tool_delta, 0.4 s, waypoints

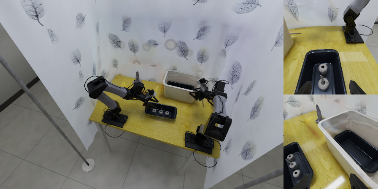R 388 763 744, -59 42 69, 78 7 62, 61. L 112 851 693, 90 32 -30, -31 1 -95, 59. Camera 998, 0 73 68, 100 0 0

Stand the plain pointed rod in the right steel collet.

R450520470467499510483 L498499502501498499501
